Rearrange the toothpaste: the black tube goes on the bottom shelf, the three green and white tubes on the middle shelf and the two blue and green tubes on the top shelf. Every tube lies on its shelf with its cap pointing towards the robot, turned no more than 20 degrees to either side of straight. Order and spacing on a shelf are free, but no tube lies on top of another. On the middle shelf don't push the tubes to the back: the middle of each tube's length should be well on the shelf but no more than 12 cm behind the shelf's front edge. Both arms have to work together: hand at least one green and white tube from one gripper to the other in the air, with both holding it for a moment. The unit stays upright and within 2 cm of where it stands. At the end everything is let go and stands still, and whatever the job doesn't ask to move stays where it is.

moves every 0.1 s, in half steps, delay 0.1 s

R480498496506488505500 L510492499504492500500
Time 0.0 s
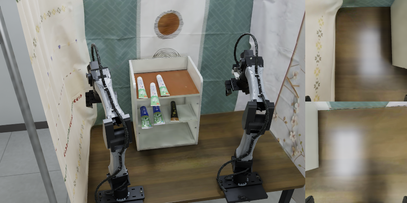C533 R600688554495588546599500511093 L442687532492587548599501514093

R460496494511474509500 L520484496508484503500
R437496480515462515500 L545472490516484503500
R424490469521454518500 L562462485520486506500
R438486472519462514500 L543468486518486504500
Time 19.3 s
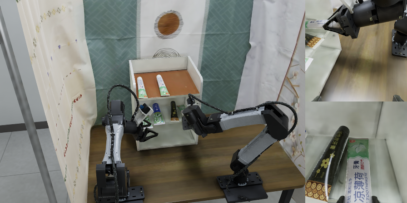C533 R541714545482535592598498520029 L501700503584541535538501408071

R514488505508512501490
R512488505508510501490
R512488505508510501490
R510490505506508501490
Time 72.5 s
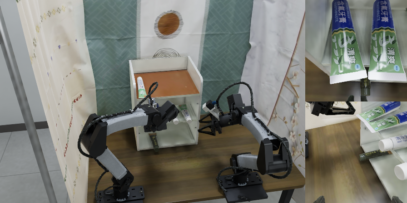C533 R552709520410540519521502598071 L499710528486559579598499518003

R516506525502518496500 L522510496490506503500
R518506526504520496500 L524512496488506503500
R518508526504520496500 L524514496488506503500
R516508524504518496500 L524514496488506503500
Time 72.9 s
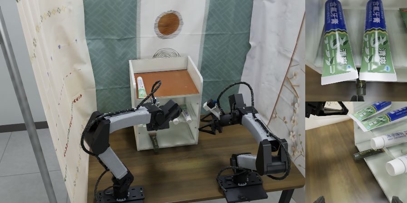C533 R554709522412540525528502596071 L503710529487561579599499516003

R516508524502516496500 L522514496490506503500
R516506522502516496500 L518514498490506503500
R514506521504516496500 L518512500490506501500
R514506519504514496500 L518512502488506501500
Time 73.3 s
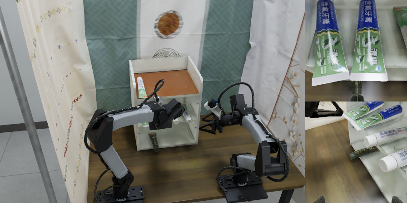C533 R555709524413540528531502595071 L505710530488561578599500515003

R513506517504512496500 L514512501490504501500
R511506517504510496500 L508514499490504503500
R509506515504508496500 L504514496492504503500
R509506513504508496500 L502514496492504503500
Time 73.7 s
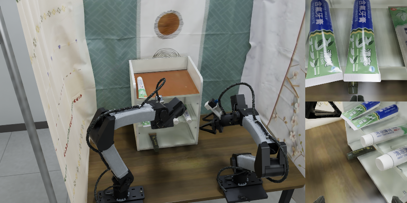C533 R555709524413540530533502594071 L507710530489562577599499515003

R509506513502508496500 L502514496492504503500
R509506513502508496500 L502514496492504503500
R507504511502506496500 L502512496494504503500
R503504506 L500508498496502504500
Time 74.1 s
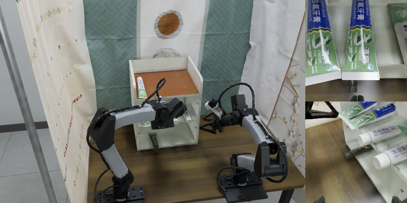C533 R556710526414541532535501594071 L507711530490564576599500513003

R502502504 L498504498
L496502500
L498500500
hold
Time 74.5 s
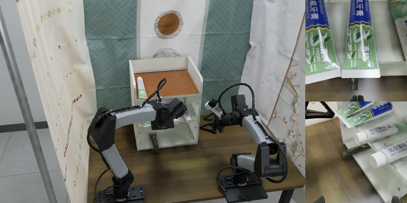C533 R556710526415541533536500593071 L507711530490565575599501513003

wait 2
L505506512510500499500
L510514523520500496500
L506530523520500498500
L498540518516498501500
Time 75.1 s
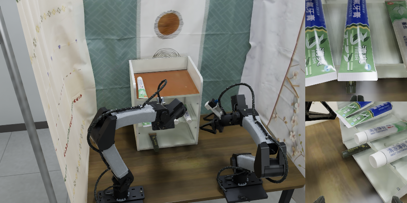C533 R556710526415541533536500593071 L508715531491563578599500512003

L495532514514498501500
L491528511510496501500
L489518507508496503500
L491508507508496501500
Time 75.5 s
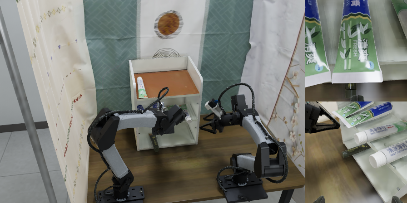C533 R556710526415541533536500593071 L508719532490561579599501511003

L491504513506496503500
L488506519506498503500
L488506525504498502500
L492508525
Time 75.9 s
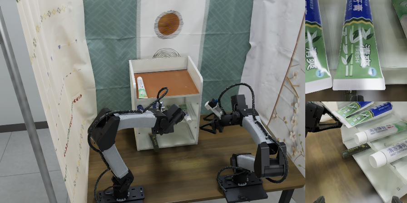C533 R556710526415541533536500593071 L507718535490559580599500513003

L508510519
L523512514
L533510513
L539500513
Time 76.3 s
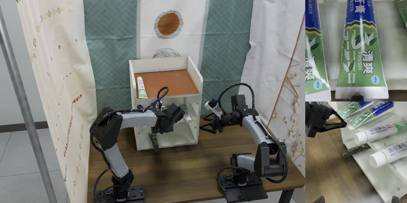C533 R556710526415541533536500593071 L508720538487559579599503513003

L529496511504500496500
L520496504504500496500
L513478493508498497500
L511458485512496497500
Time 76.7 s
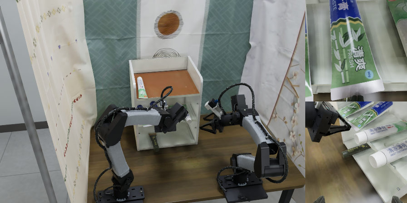C533 R556710526415541533536500593071 L511720538488559579599503513003

L510452481524490500500
L502456482534482503500
L493466485542476506500
L489470489545472508500
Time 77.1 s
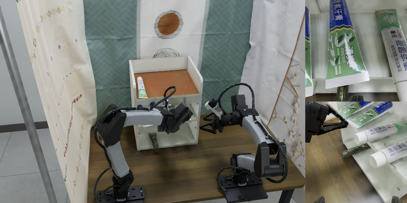C533 R556710526415541533536500593071 L514714535486550585599502515003

L489472491549472510540
L489470489549472512540
R503500494500496500500 L487474491539478508540
R505502488502494500500 L486478495528484504534
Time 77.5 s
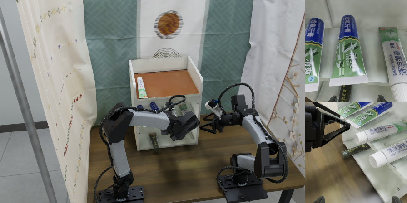C533 R556710526415541533536500593071 L515713534474532591596503526051

R513500491502494500500 L486478497518490500524
R517498493502494500500 L490482497514494499508
R520496498 L494486497510496501500
R518490500504496500500 L496490498508498503500
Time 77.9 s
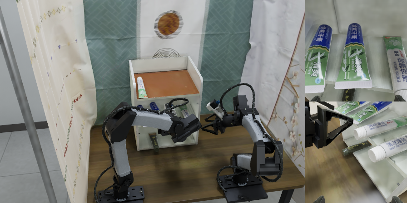C533 R559712526415542532537503593071 L513711534471527592595501530075

R514486497506496501500 L496494496506498503500
R512486497508496501500 L498496496
R512486497506496501500
R514486501
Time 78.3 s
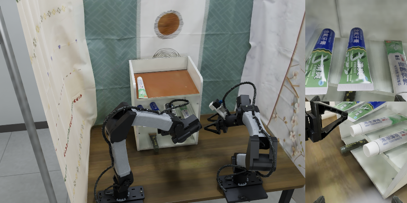C533 R562712527416542533537502593071 L513709534470524592595501531075

R512488499504498500500
R506488497
R501488492506496501500
R499486494506496501500
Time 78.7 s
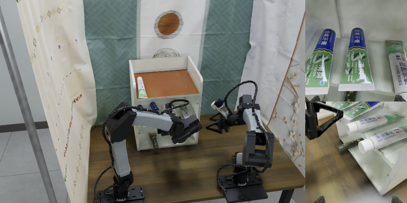C533 R564712528416542533538502593071 L513710534470524592595501531075

R498486496
R498486496
R498486498
R498488498
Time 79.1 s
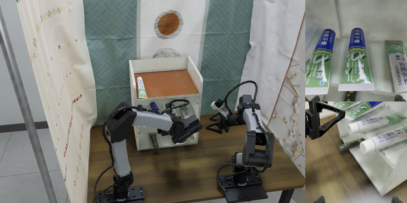C533 R564711527415542533537501593071 L513710534470524592595501531075

R500494498
hold
hold
hold
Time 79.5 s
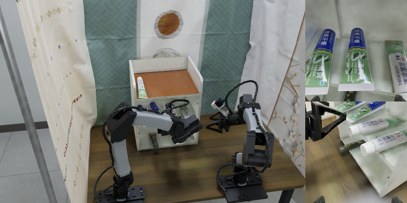C533 R564710527415541533536500593071 L513710534470524592595501531075

hold
hold
L506502523500504498490
L510502543501508494490
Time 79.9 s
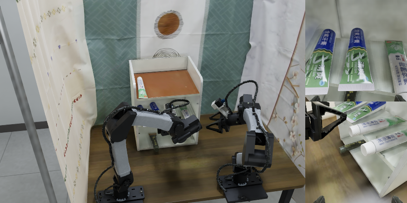C533 R564710527415541533536500593071 L514710535470524592595502530069

L501510554501508494494
L487510559501506494500
L483510553503504494500
L484514547503502494500
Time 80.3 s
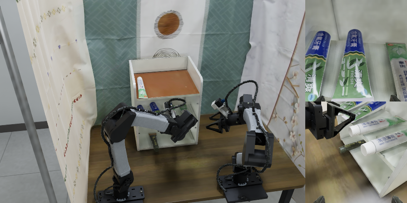C533 R564710527415541533536500593071 L511712542470524592595502530066

L489520533503504494500
L494526524503504494500
L497536516500504498500
L495542512498502500500
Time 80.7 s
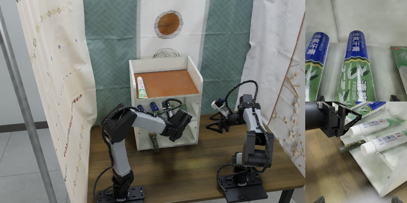C533 R564710527415541533536500593071 L509715546470524592595501531066

L495534510
L495524506
L495512506498502498460
L494512503498502498460
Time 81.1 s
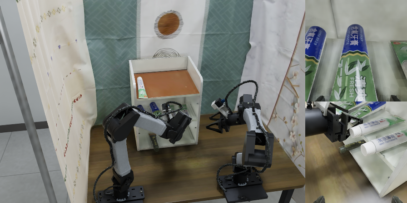C533 R564710527415541533536500593071 L510718547470524592595502530050

L494514503498502498460
L494514503498502498460
L494512501496502500460
L497490494
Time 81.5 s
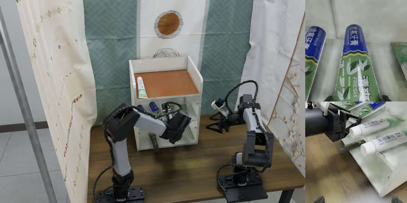C533 R564710527415541533536500593071 L509718547470523593595500531050

L499468488496502504490
R496498500 L508464483489514507490
R494496499500498502500 L516462481487524511490
R488498497500494504500 L524440478490536505490
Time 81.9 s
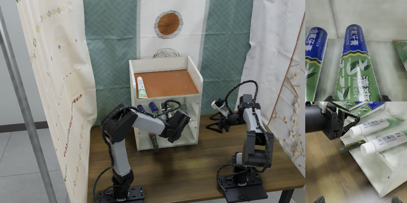C533 R564710527415541533536500593071 L509717546473528592596506526050

R483500492500490504500 L530420475492544499490
R479498488499488506500 L535414473494550495490
R477500488499488506500 L538418475496552496490
R479502488497488506500 L544432480496554498490
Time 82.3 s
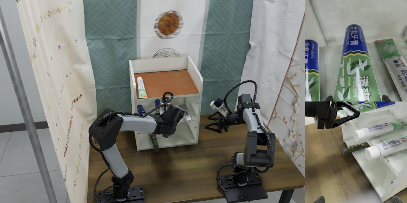C533 R561709526413540529531499595071 L512707542495533594600506503050

R477504488497488506500 L548440484496554498490
R479506486495488506500 L547444486496554496490
R479508486495488506500 L547442486499554494490
R479510486493488505500 L548440484499556490490
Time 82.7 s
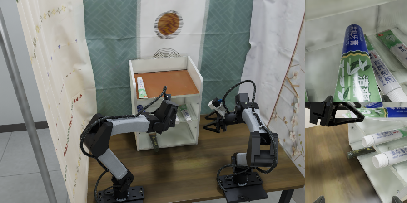C533 R558708525411538524525497597071 L516706539518541590597508477050

R479512484493488505500 L548436482501558488490
R479512484493488505517 L546434478501558488490
R479512484493488505517 L544434474503560488490
R479512484493488505509 L537434469503562486490
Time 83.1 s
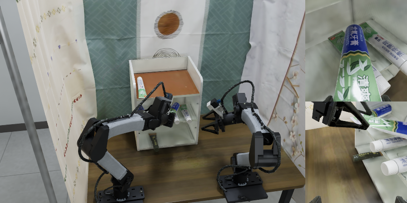C533 R555708523408536518519497598087 L520706537540547579588505453050

R479512484493488505500 L529434464503562486490
R481514484493488505500 L516432455505564486490
R481512484493486505500 L509430449507564487490
R479512484493486505500 L498432434509566485490
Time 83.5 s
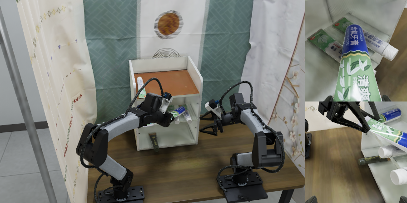C533 R552707520407534512512497599087 L518705533558551563574500433050

R479514484493486505500 L491432425509568485490
R479514484495486506500 L485430416514568483490
R479514484493486505500 L484432412518566483490
R479514482493484505500 L484442410520564484490
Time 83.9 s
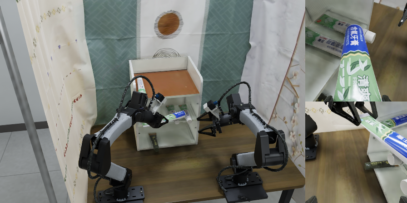C533 R549707518405532506505496600087 L511703525573550546556495417050

R479514482492484505500 L484452412522560484490
R483516482492488503500 L488462433519548486490
R485516485492488503500 L492470449517538487490
R487514487492492501500 L502472458517532489490
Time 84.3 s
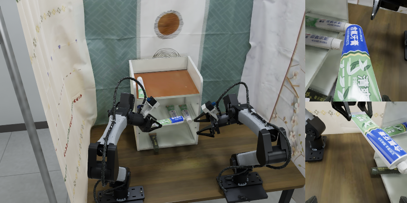C533 R547707516404530498497497600087 L506703516582546534540496409050

R489512489494492501500 L505474464515528489490
R491512489494494501500 L509474465515526489490
R491514489492494501500 L509478469513524489490
R491514489492494501500 L509480469513524489490
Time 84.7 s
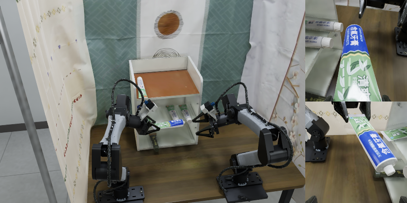C533 R545707515404529495494496600087 L505703513585544528532499405050

R491514487492494501500 L509486471511522489490
R491512487492494499500 L509490471509522489490
R491512487492494499500 L509492471507522489490
R491512487492494499500 L508494473505520488490
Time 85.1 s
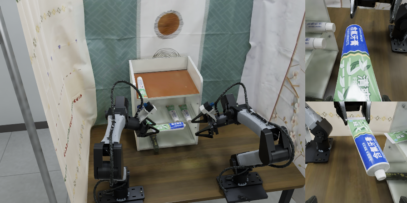C533 R544707513404528492491497600087 L504704510587543523526501403050

R491510489494494499500 L510494475503520486490
R491510489494494499500 L510492477503518486490
R491510489494494499500 L510490477503516486490
R491510489494494499500 L510490479503516486490
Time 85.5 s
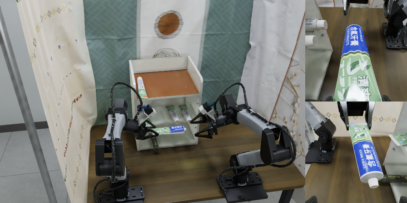C533 R543706512405528489488497599087 L504707508589542518519500402050

R493510489494494499500 L510490479503514486490
R495510492494496499500 L510486483503512486490
R496512496494498499500 L511482485503510488490
R496512496494498499500 L511476487503508488490
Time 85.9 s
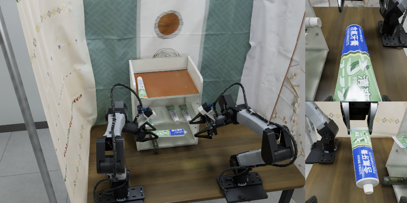C533 R543706511405527488486497599087 L504709507589542515516500401050

R496512496494498499500 L511476489501506486490
R498512496492498499500 L511476491501506486490
R498512498492500499500 L511476491501506486490
R500510498 L509478493501506490490
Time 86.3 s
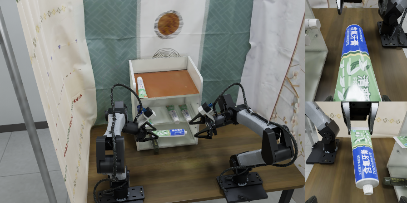C533 R542707511405527487486499599087 L504708507591540514515500401050

R500506498 L507482495503504492490
L504488496
L502490498
L500494502
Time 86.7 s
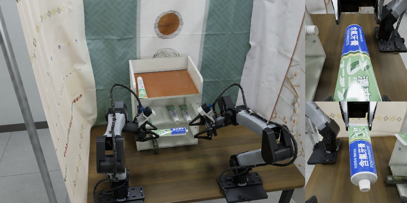C533 R542708510405527486486501599087 L505707506592537513514499401050

L500496502
L500496502
hold
hold
hold
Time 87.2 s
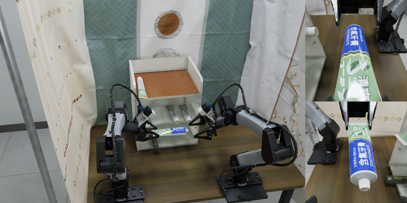C533 R542708510405527486486501599087 L505706506592536513514500401050

hold
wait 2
R483498509502502502500 L509502509
R468494517504504504500 L519500518500496502490
R460500517502504504500 L526502518500498502490
